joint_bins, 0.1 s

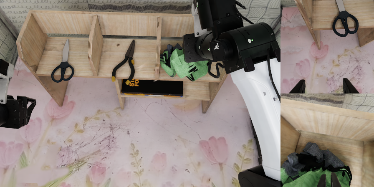R joints 20 109 133 -75 9 8, 449 -170 343, 62 7 -78, 14 -99 2, 9. L joints -8 65 83 -66 -3 -1, 292 279 314, 65 -5 -76, -9 -100 -1, 53. Camera 57 -38 819, 46 3 -89, 2 -100 -2

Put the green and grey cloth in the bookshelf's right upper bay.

128 128 127 129 128 128 0 128 128 128 128 128 128 150
